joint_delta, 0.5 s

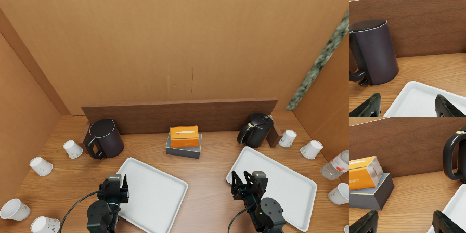R joints 9 8 0 0 3 12, 247 -223 171, 99 9 -13, 6 -98 -21, 48. L joints 4 9 2 -3 2 7, 247 262 170, 98 4 -17, 2 -99 -11, 47. Camera -43 31 820, 69 0 -73, -2 -100 -2

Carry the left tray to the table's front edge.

R665728658439621608497 L621700605503649577498
